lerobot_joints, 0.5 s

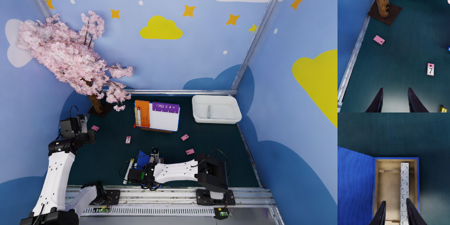R joints 83 104 71 -51 33 86, 132 21 73, 54 0 -84, -7 -100 -5, 28. L joints 12 54 55 -50 1 1, 262 363 211, 64 13 -76, 20 -98 0, 35. Camera -135 -51 894, 63 -1 -78, 0 -100 1
{"right_j1.pos": 83.0, "right_j2.pos": 104.1, "right_j3.pos": 70.8, "right_j4.pos": -51.3, "right_j5.pos": 32.6, "right_j6.pos": 85.6, "right_grip.pos": 29, "left_j1.pos": 12.4, "left_j2.pos": 54.4, "left_j3.pos": 54.8, "left_j4.pos": -49.8, "left_j5.pos": 1.0, "left_j6.pos": 1.0, "left_grip.pos": 36}

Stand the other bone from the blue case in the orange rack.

{"right_j1.pos": 83.2, "right_j2.pos": 103.4, "right_j3.pos": 69.3, "right_j4.pos": -53.3, "right_j5.pos": 32.6, "right_j6.pos": 86.0, "right_grip.pos": 29, "left_j1.pos": 12.2, "left_j2.pos": 54.7, "left_j3.pos": 54.6, "left_j4.pos": -49.1, "left_j5.pos": 0.9, "left_j6.pos": 0.9, "left_grip.pos": 37}
